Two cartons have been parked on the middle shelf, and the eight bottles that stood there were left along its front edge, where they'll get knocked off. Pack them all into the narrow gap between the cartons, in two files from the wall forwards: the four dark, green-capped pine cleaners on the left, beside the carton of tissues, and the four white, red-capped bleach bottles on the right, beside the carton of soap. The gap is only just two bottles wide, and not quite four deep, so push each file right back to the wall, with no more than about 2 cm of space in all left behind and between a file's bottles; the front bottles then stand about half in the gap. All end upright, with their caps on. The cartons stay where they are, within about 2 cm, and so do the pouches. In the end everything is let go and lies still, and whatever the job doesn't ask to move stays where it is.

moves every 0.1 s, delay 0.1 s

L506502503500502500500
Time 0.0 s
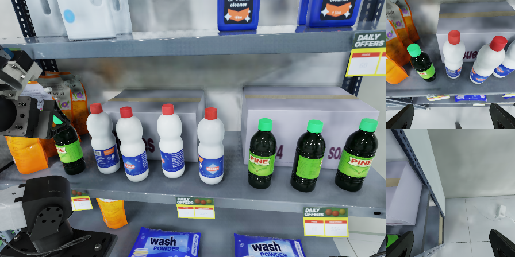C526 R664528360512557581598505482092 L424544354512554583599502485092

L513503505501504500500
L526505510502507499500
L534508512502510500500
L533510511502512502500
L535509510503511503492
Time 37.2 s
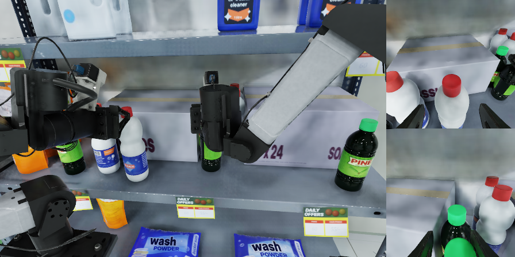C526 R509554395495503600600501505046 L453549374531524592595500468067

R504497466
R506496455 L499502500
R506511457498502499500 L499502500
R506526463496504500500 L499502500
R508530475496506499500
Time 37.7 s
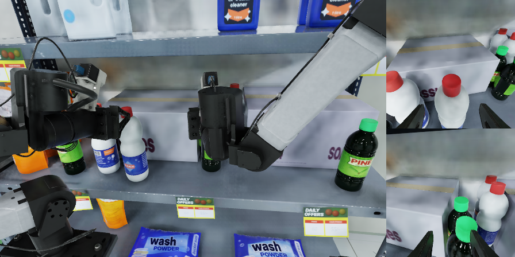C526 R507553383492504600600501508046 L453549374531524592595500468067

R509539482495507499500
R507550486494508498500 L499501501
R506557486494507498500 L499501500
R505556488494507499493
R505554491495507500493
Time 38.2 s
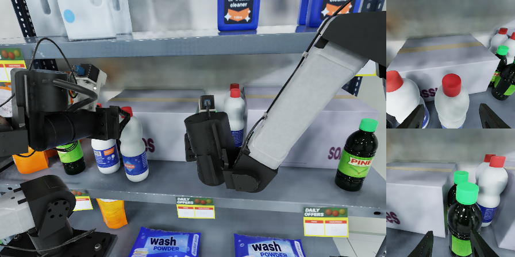C526 R507566378497510599600500503045 L453549374531524592595500468067

R504550492496507501500
R502547498497507503495
R500543503498507504495
R501537504499506503500
R505525513499505502500
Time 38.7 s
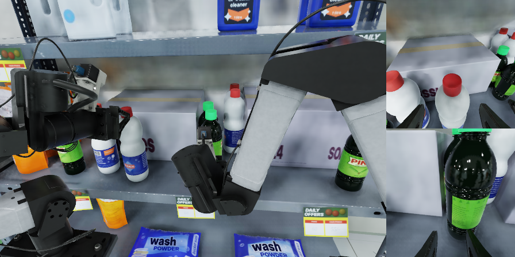C526 R506586378503516599600499497036 L453549374530524592595500469067

R508513522500504502500
R510505529502503502500
R511506530501502500500
R511508533501500496500
R510507538502499496500
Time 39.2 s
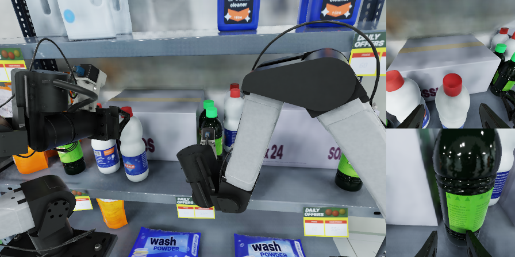C526 R509588389507514599599507492036 L453549374530524592595500469067

R509508539502498494500
R506509535501497493500
R503509526500496494500
R499508521500496495500
R498507519500496496500
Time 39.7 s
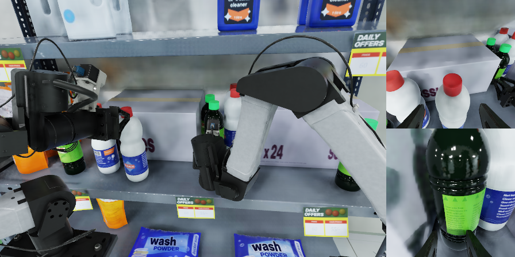C526 R513588402508510599599505491036 L453549374530524592595500469067

R497507518501496497500
R498507515501497498500
R498507512500497498500
R498507509499497498500
R499507509500498498500
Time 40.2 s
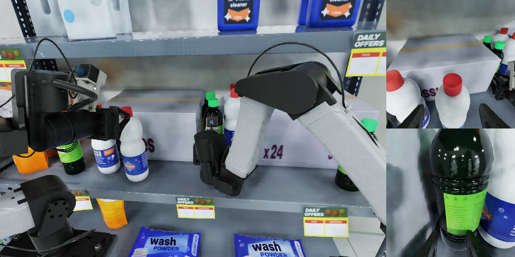C526 R512588408506509599600504493036 L453549374530524592595500469067

R499507510
R500508510
R500508509
R501508506
R501509503
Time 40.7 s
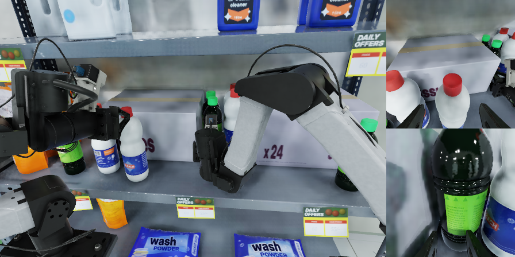C526 R512588411506508600600504494036 L453549374530524592595500469067

R501509502
R501509502
R501509502
R501509501
R501509501
R501508501
R501508501
R501508501
R501508501
R501508500
R501508500
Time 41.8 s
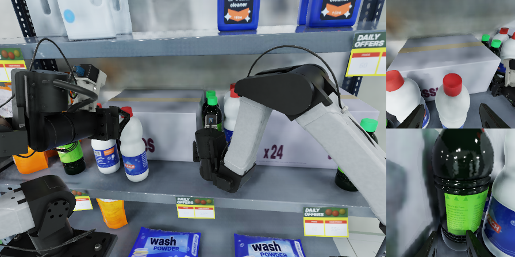C526 R512588412505508600600503494036 L453549374530524592595500469067

R501506500
R502505500
R501504500
R501504500
R501504500
R502504500
R502504500
R501504500
R501504500
R502504500
R501504500
R501504500
R502501493 L502500504501500499500
R502499486 L505500508502500499500
R502497471 L509502515504501498500
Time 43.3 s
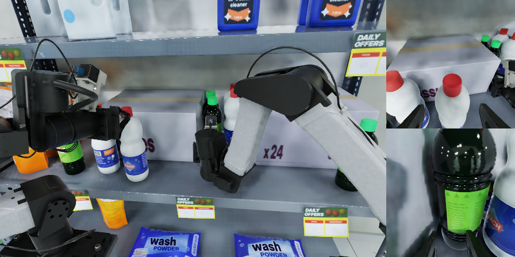C526 R512589412505508600600503495036 L453549374530522593595499469067

R503495458498501499500 L510505522505501499500
R501490457 L509509520504501502500
R505478457500503503500 L508510516503503503500
R514475457500505504500 L507508515504503503500
R519476455500506504500 L505507516505502503500
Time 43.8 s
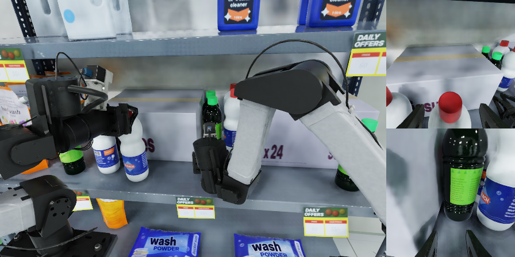C526 R511590399503512599600498497036 L456549382530512595595496470067

R525475458501507504500 L505509512503503504490
R533476461500508504500 L503510508502502504490
R539476464500509504500 L502506505502502503495
R542474468501510505513 L501504504501502503460
R543474471502510505513 L500503503500501503460
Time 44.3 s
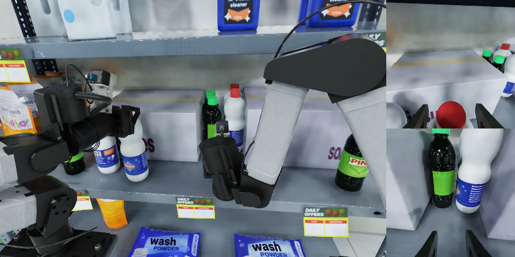C526 R520584385508515598600496493039 L457550385531507595595498469047

R545476473502511505507 L501502502500501502465
R533482480503508504500 L501502502500501502471
R534483481504508505511 L501502502500501502471
R540485480503508503511 L501502502500501502471
R547481479502510502506 L501502501
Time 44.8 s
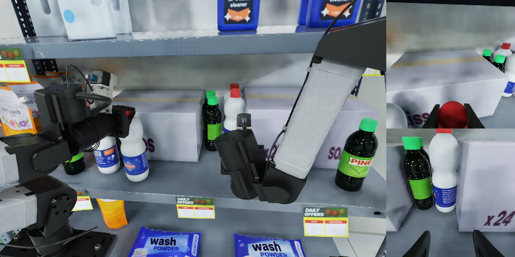C526 R533578379516516597599498484056 L457550386531507595595498469030

R535483484503508503500 L501502501
R537484486504509504506 L502487502503500500490
R544487485503510502506 L504472502506499499490
R552485483503511501500 L505458503508498497490
R539487486504509502500 L503459503508498496490
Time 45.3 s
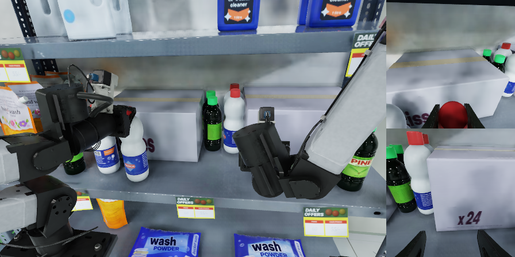C526 R545572374523516596597498477064 L458550386531507595595499469030

R539489486504509501500 L512456504509498494490
R545491485503510499500 L523453504509498492490
R553487484503512499500 L530450505509498491490
R539490487503510500500 L516451505509496491490
R537492487503509499500 L515454505508494490490
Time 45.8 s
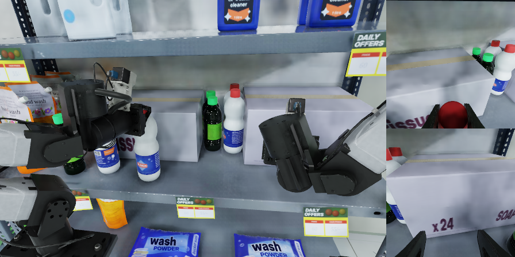C526 R559566371532513594595501468064 L469550386535510593593501464030

R541495485502510498500 L523455504508495489490
R548492483502512497500 L535456503508498489490
R539493486502510498500 L527459504507498489490
R538494485502510497500 L526461504506496489490
R541496484501511495500 L531462503506496489490
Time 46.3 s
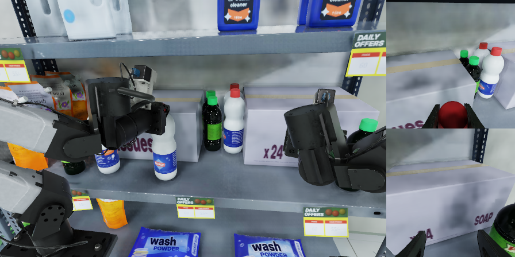C526 R571561367541511590591503458064 L480549385537509592593501463030

R546495482502512495500 L539462502505498489490
R537498484501510495500 L529462503505497489490
R534501484499509494500 L529463503505496489490
R534502484498510494500 L534464502505496489490
R537500484500511495500 L542466501504497489490
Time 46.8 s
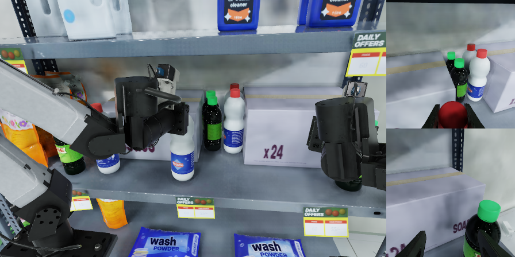C526 R585556363552508585585503448064 L494549384538509592592501461030

R527502487500508496500 L531466502504497489490
R519506489498505495500 L531467503504496489490
R515508491497504496500 L534467503504495488490
R515509491497504496500 L543468502504496489490
R511509493498503497500 L532468502503497489490
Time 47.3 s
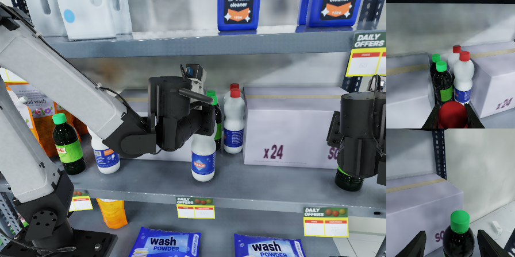C526 R594553360561505579579503439064 L509549382539509592592502461030

R506511494498501497500 L532468506503496489490
R503512495497500497500 L535469510503494490490
R503512496498500498500 L538471510503495491490
R502511496 L531471520504496491490
R502512496 L522471531504496491490
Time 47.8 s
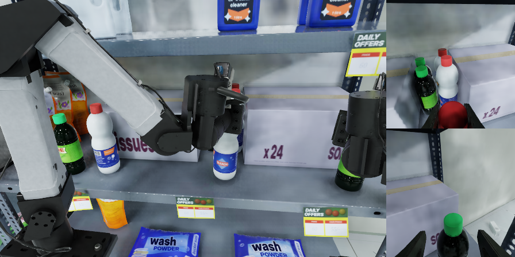C526 R596552359562504578578502438064 L523549383538508592593501462030

R502512496 L515470539504497491490
R502512496 L510469545505498491490
R502511496 L509467542505499492490
R502511496 L511468537505501492490
R502511496 L511468529506501492490
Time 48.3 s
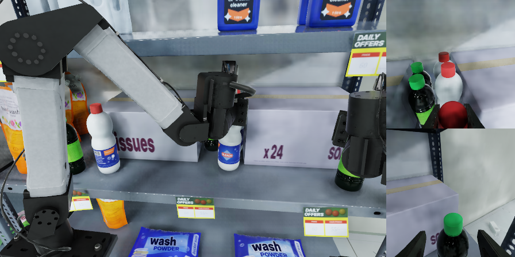C526 R596552359562504578578502438064 L526550396534508594594501466030

R502511496 L511469524506502492490
R502511496 L508483515504501496490
R501508497 L504498508502501499490
R501504498 L503499505
R501502499 L503498505501500500525
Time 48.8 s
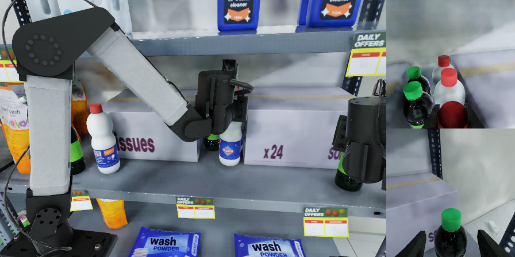C526 R597555358562504578578501438064 L528550401535507594594500465030

R501501499 L503497505501500500525
R500502499 L502494504501500500520
R500502499 L502491503
R501502499 L499489494
R501502499 L496486486
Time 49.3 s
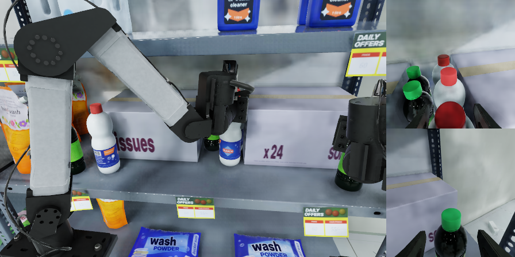C526 R597555358562504578578501438064 L528551401535508594594501465054

L490484475
L486486466
L487503470500497499500
L489519476499494500500
L491522487498494500500
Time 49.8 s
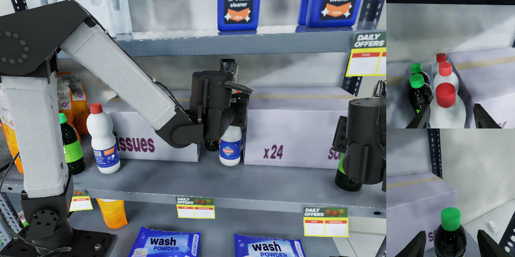C526 R597555358562504578578501438064 L525549389537507593593501463054

L494530492498493500496
L496539495497493500500
L498547494496493502500
L498549495496493502494
L498546497497493500494
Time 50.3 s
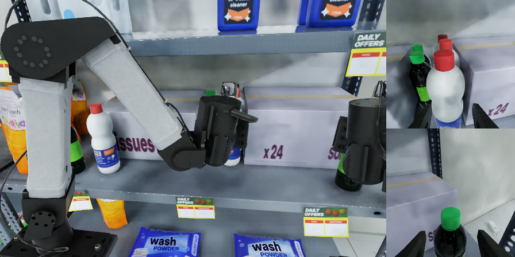C526 R597555358562504578578501438064 L525562385531510594595501468049

L498546498497493500500
L498547501497494500494
L500545503497494499494
L501542504497494499500
L505536512498495498495
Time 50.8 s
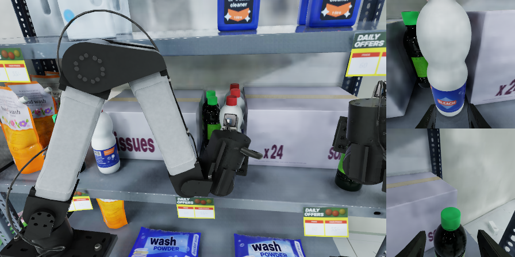C526 R597555358562504578578501438064 L524582384526516595596503474039

L508531520499495496495
L507518527500496496500
L503508535501496497500
L502498539503497497500
L503498539504499498500
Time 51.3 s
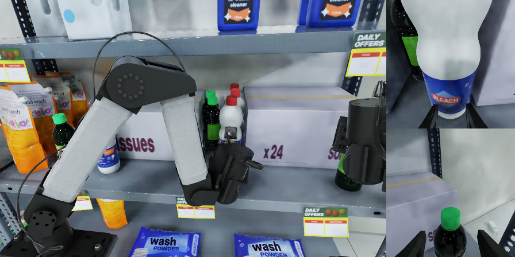C526 R597555358562504578578501438064 L525591391521516596598499479035

L504500529503500500500
L506499532504500501500
L507499532504500501500
L508499530504500501500
L507499529503500501500
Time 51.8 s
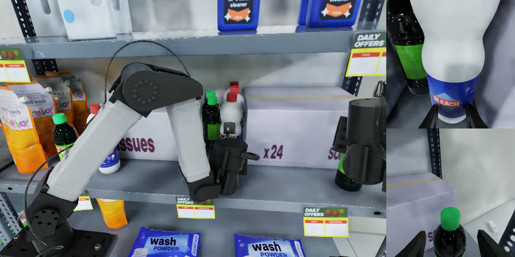C526 R597555358562504578578501438064 L526590399520512597598498480035

L506498526503500500500
L505498522
L504498521
L504497521503499499500
L503496522503499499500
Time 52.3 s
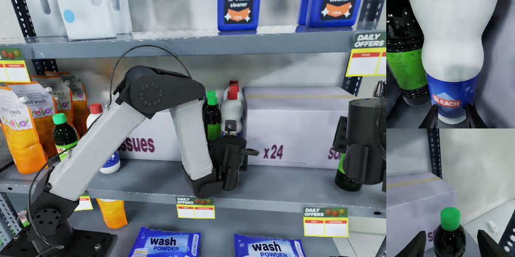C526 R597555358562504578578501438064 L527590404520510598598499480035

L502497520
L501496520
L501495522502499499500
L501495521502499498500
L501495520502499498500
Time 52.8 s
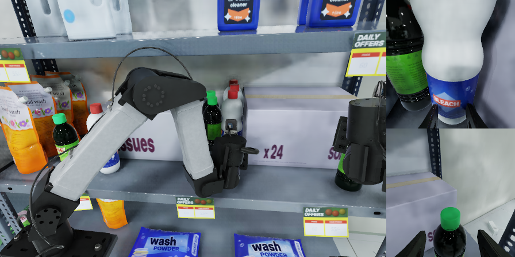C526 R597555358562504578578501438064 L528590405520509598598499480035

L500495519502499498500
L500495519502499498500
L500495519502499498500
L500495519502499498500
L500495519502499498500
L500495519502498498500
R501500502 L499496504500500499500
R502501505 L497497489498501500500
R501502505 L496498488
R502506511496498498500 L494492478497503499500
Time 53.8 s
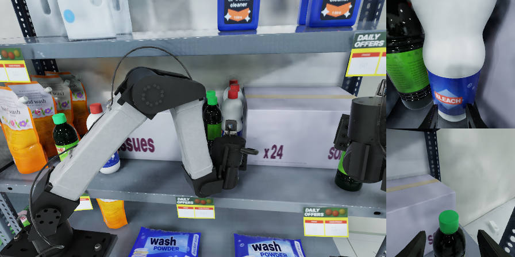C526 R598554358564503577577503436064 L527592404520511597598501480035

R504507517496497499500 L495485468496506498500
R503508518496497499500 L496482471497505497500
R501508519496495498494 L492478474496506496500
R502507519496494498494 L485480474494507498500
R504508518496494498500 L482478473493509498500
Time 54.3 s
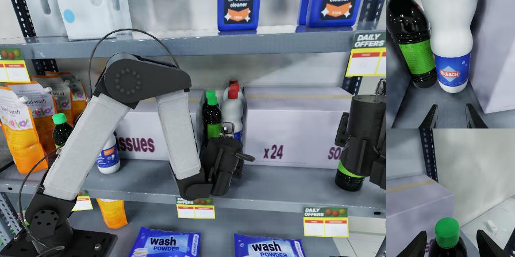C526 R602555363566504575575502434060 L522589392527519595596504472035

R501507515496494498493 L481474477493510497500
R498506512497494499493 L477474481492511497500
R498505509497495499500 L475475484492511498500
R498503507498496499460 L474474489493511497515
R497502505499496499460 L472476493494511497515
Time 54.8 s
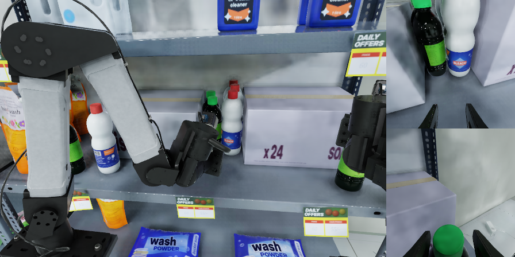C526 R604557366564505577577499436042 L510581383538530588591504460039

R497503504498497499469 L470478497495510498507
R498503503499498500470 L470479497497511499511
R499502503499498500470 L469479498499511500511
R499503503499498500470 L469480498499511500505
R498493506501500501490 L470481498501510500511
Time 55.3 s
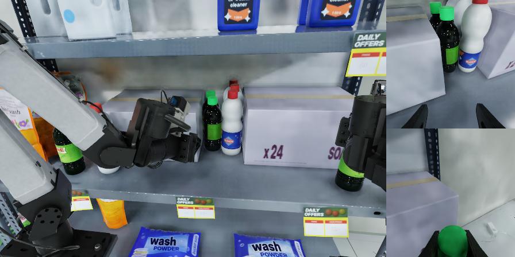C526 R603557367563505578578498437031 L494572382546535582587499451060

R496483509503502502490 L470480498502509499510
R494473512506503503490 L470482498503509500505
R485469517507503504490 L469482498504508500500
R475467520509503505490 L470482498505507499500
R468465524510503506490 L470483497505506499500
